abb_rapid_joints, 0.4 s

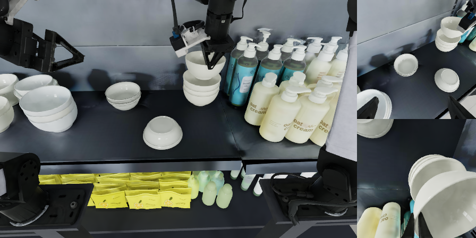R joints 36 108 104 -78 5 -64, 318 -95 173, 18 2 -98, 97 17 18, 4. L joints -4 32 50 -53 22 17, 192 233 260, 73 -43 -52, -52 -85 -3, 91. Camera -168 11 393, 75 -3 -66, -3 -100 0
T_ROB_R: MoveAbsJ [36.1,107.7,103.7,-77.8,5.4,-63.5], vmax, fine, tool0;
T_ROB_R: g_MoveTo 3.7;
T_ROB_L: MoveAbsJ [-4.3,32.0,50.3,-53.3,22.2,17.1], vmax, fine, tool0;
T_ROB_L: g_MoveTo 91.0;

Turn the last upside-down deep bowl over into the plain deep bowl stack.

T_ROB_R: MoveAbsJ [37.3,107.5,99.3,-72.6,7.4,-62.4], vmax, fine, tool0;
T_ROB_R: g_MoveTo 0.0;
T_ROB_L: MoveAbsJ [-5.2,32.2,50.5,-53.6,21.0,14.2], vmax, fine, tool0;
T_ROB_L: g_MoveTo 91.7;
